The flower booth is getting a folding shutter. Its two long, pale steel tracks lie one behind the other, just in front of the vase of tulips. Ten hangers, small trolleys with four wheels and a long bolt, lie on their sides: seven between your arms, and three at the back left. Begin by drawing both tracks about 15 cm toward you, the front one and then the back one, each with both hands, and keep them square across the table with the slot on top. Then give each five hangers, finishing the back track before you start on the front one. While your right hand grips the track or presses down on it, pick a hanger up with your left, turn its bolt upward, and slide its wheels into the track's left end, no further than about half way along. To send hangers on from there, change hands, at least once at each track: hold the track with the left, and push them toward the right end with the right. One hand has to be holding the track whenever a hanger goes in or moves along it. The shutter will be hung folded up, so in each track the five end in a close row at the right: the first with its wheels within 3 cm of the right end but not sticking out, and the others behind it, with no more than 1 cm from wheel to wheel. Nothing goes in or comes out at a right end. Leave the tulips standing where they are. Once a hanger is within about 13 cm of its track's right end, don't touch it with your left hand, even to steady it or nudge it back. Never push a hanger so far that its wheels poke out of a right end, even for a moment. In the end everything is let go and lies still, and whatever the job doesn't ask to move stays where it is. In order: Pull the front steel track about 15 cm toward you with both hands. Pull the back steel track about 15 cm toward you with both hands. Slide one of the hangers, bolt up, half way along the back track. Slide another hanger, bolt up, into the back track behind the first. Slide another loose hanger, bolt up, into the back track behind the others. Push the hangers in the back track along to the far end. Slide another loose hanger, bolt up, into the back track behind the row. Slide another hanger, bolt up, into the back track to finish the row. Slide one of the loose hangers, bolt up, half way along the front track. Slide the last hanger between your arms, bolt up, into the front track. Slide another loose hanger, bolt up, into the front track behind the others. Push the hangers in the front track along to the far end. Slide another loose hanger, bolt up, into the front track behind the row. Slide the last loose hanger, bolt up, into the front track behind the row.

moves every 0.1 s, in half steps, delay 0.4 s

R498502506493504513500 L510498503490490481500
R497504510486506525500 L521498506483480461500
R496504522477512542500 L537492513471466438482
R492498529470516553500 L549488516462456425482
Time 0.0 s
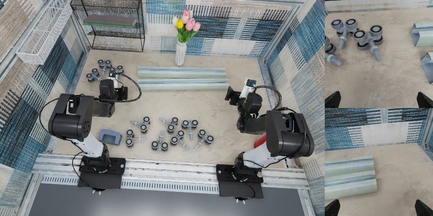C560 R600687387506528596599509491092 L441701399498551586600507498092

R488506531461522559469 L553492512452446420462
R486520525451526564469 L554504502441438418471
R485534519443532565465 L554522492432432423482
R487544515439536565481 L553534482424428428500
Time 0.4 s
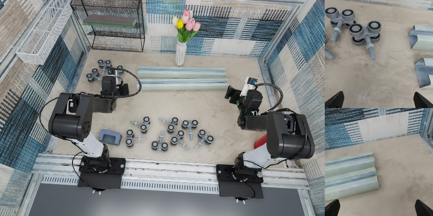C560 R600688389505536593597520487092 L444700401501558582599489507080

R487556511431544566490 L552534478423422436500
R485558507429550564500 L550528474423418442500
R482552505426554560500 L550524472424412452500
R482548501426558556500 L548522470424410458500
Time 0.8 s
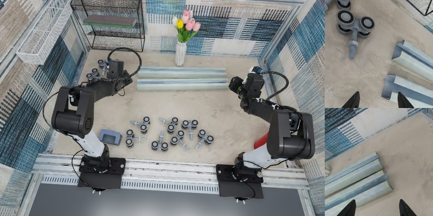C560 R598684397502552585585544471048 L454694408506572569582457537045

R486546495428560548500 L546520466427410470500
R485544487429560542500 L541518463428412478500
R482540481430556534500 L531524455435426487500
R482536479434554529500 L522528452441438495500
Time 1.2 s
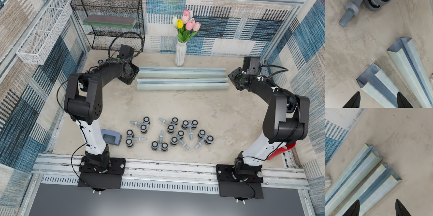C560 R596688405499575566560553440043 L463694413509588547547455576044

R482534475438550523500 L506534447454460500500
R484532469441546519500 L500536452464476503500
R485536463449534512500 L495528456474488504500
R487540461456526507500 L495518466480494504500
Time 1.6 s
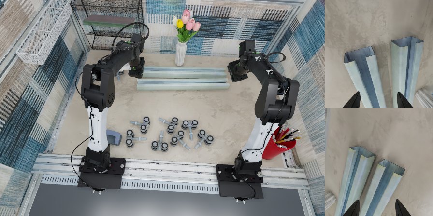C560 R595690411497590543530542414043 L472694416509596527509472596044

R489538457466514505500 L498512472486496503500
R489534463476508502500 L498510476486498503500
R492522471482502501500 L498510476488498503500
R492518477486502499500 L498510476488500503500
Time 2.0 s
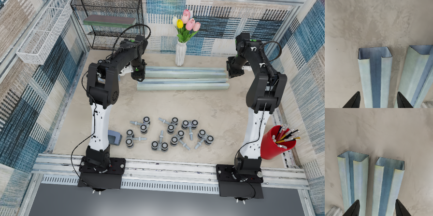C560 R593692415496597525508526404043 L472698413507598516496484599044

R492518479488500499500 L498510480490500503500
R492516481488500499500 L499508486492500503500
R492516481488500499500 L499506490
R492516481488500499500 L500502496
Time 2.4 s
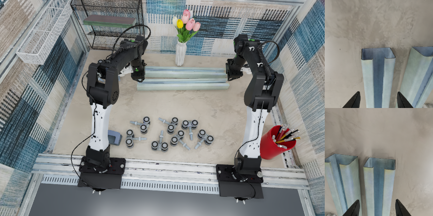C560 R592694413496598519503519402043 L472698412506599514495486599044

R495514484490500499500
R499510490494500498500 L500496502
R502504494 L500496504
L500496504
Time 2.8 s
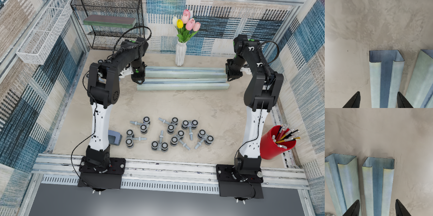C560 R592695412496598517503517402043 L472699410505599510495490599044

L500496504
hold
hold
hold
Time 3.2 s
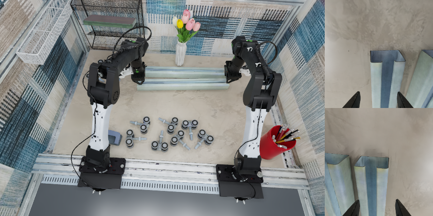C560 R591696411495599514503514401043 L472699410505599510495490599044

hold
hold
R500496502
R500494504
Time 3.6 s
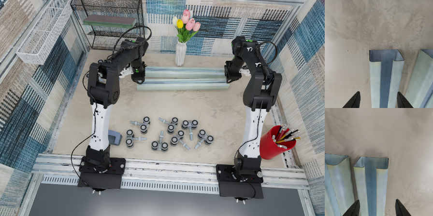C560 R591696410496599513503514401043 L472699410505599510495490599044

R500494502
R502502506 L500508504
R503510510500500500500 L502514506498500500500
R505526508496500500495 L500530506494500502493
R504540506492500501495 L500542504492500503493
R504554504488500501491 L498554494488500505491
R504560502486500501493 L497558490486500505494
R504556500488500501495 L495556490486500505500
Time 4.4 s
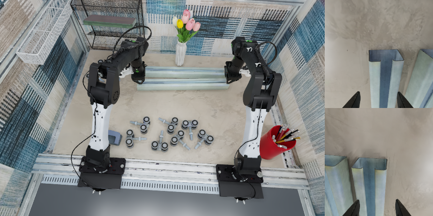C560 R591697410496599513503513401042 L472700411505599510495490599043

R504550496488500501500 L495556488486500505500
R504538496490500501500 L497542490490500503500
R504532498492500501500 L498530494492500503500
R504522500 L498518496
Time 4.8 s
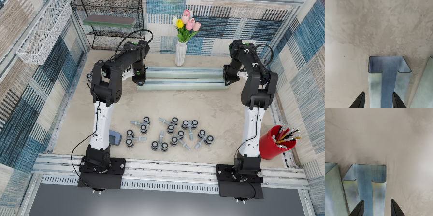C560 R591704410496600507503507400032 L472707410503600505495496600033

R504512502 L498514496
R504508502 L498510496
R504506502 L498508496
R504508502 L498508496
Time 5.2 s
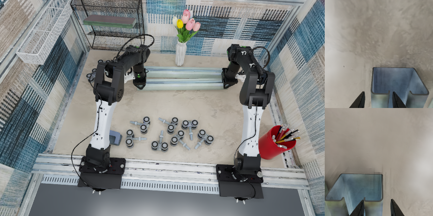C560 R591709410496600503503503400031 L472712409502600500495500600033

R504506502 L498508496
R504506502 L498508496
R502506500 L498506496
R500504496 L498504496
L498502498
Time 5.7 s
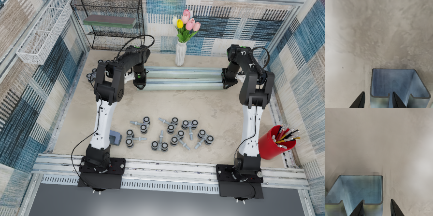C560 R591710410496600502503503400031 L472713410502600499495501600033

hold
hold
R500500498500500500495 L498502498500500500495
R500500498500500500495 L500502498500500500495
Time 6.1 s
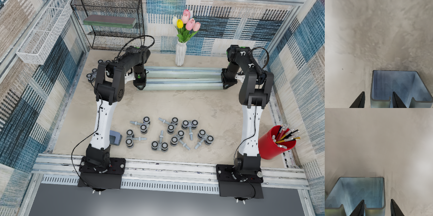C560 R591711410496600502503502400031 L472714409501600499495501600033

R500500498500500500495 L500502498500500500495
R500500498500500500495 L500502498500500500495
R500500498500500500495 L498502498500500500495
R500500500500500500495 L500500498500500500495
R500498500500500500495 L500498500500500500495
R500498500500500500495 L500496502502500500495
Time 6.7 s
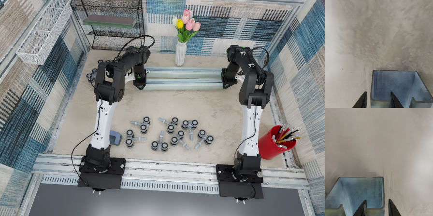C560 R591711410496600502503502400024 L472714409501600499495501600026

R500498498500500500495 L500496500500500500495
R500498498500500500495 L500496498500500500495
R500498498500500500495 L500496496498500500495
R500498498500500500509 L500496496498500500495
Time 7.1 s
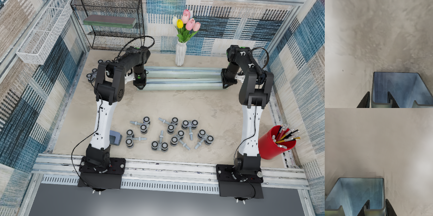C560 R591711410496600502503502400018 L472714409501600498495502600020

L500496498498500500495
R499494490 L499494492500500500509
R499490484502502500500 L499490486
R498488470 L498488474
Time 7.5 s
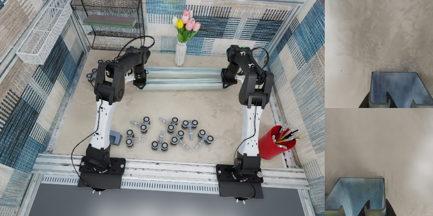C560 R591711410496600502503502400017 L472714409501600499496501600017

R497488458 L497486466500502500500
R498488452500504500500 L499486462
R498486450 L501486464504502500500
R498486450504506500500 L501484464506504498500
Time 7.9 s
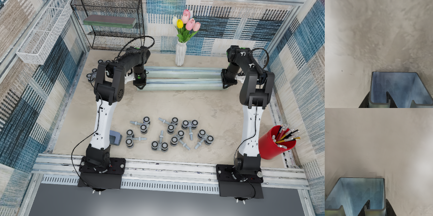C560 R591711409496600503503503400017 L472714409501600499496501600017

R496486450504506500500 L503482464508504497500
R496486450506506500500 L505480465508504497500
R496486452506506500500 L505480467510504497500
R496486450506506500500 L505480467510504497500
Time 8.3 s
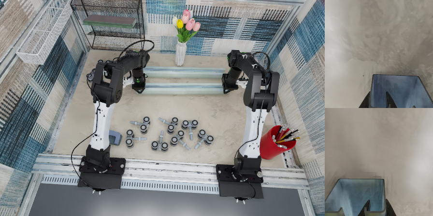C560 R591711400496600501501501400017 L470715401500600496497504600017

R496488452506506500500 L505480467510504497500
R494486452506506500500 L505480467510504497500
R494488450506506500500 L505482467510504497500
R494490450504506500500 L505484467510504497500
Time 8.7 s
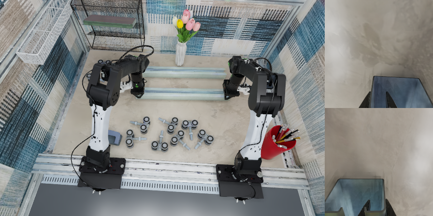C560 R591711389496600501499501400017 L470715393500600495499505600017

R492494448504506500500 L505486467510504497500
R492496452504506500500 L506490469508504497500
R492498454504504500500 L506494469508502497500
R491500467 L504494478506502498500
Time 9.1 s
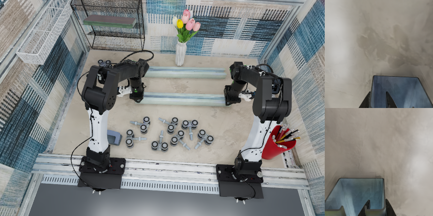C560 R590711379496600501497501400017 L469715386500600495502505600017

R492500475 L505496484
R493500487500502500514 L506494494504500498514
R493500490 L506492498
R494498496 L506490500
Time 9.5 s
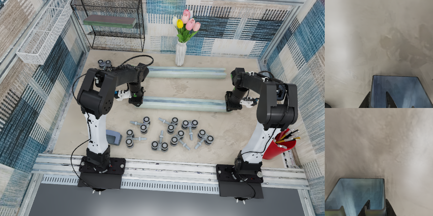C560 R590711371496600502495502400017 L469715380500600496504504600017

R494494504502502500495 L506488502506500498495
R494494506502502500495 L506488504506500498495
R494494506502502500495 L506488506506500498500
R494494504 L506488506506500498500
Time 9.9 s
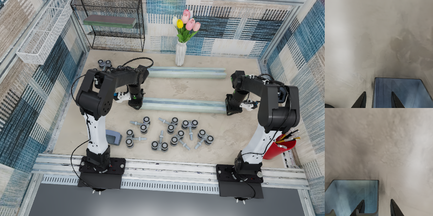C560 R590712368496600502495501400030 L469716378500600496504504600030

R494494504 L504492506
R496494502 L502496504
R498494504
R498494504
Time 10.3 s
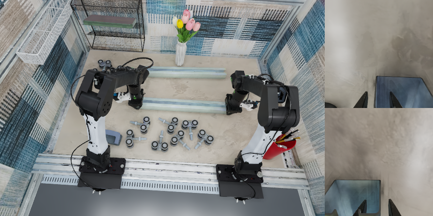C560 R589712368496600502494502400025 L469715378500600497504503600026

R498494504
R498496504
R500498504
R500498504
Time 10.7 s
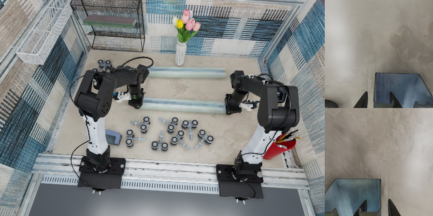C560 R589712368497600502494502400025 L469714378501600498504502600026

hold
hold
hold
hold
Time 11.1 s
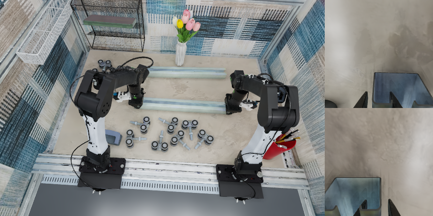C560 R589711368496600502494501400024 L470714378501600498504502600026

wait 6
R502486504504498500504 L500486502502500500500
R500472506506498500500 L500472504506500498500
R501444510512498499500 L501442508510500497500
R501424510514498499500 L501420510512500495500
R501424514512498499500 L500416520512500495500
R501434518510498499500 L501424532512500497500
